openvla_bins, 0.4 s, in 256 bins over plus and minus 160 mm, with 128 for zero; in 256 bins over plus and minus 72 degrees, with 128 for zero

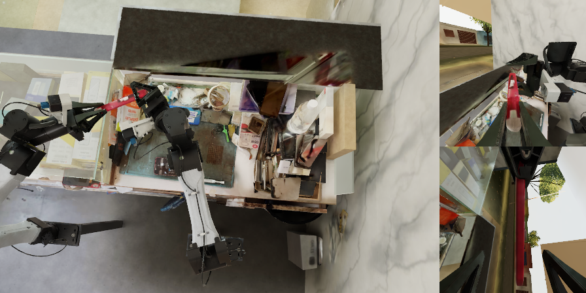R -222 -144 827, -71 -66 25, -2 -33 -94, 92. L -319 -100 803, 92 -38 12, 40 87 -30, 19. Camera 1186, 0 -21 -98

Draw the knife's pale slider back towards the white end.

126 129 128 128 128 128 255 128 128 128 128 128 128 0
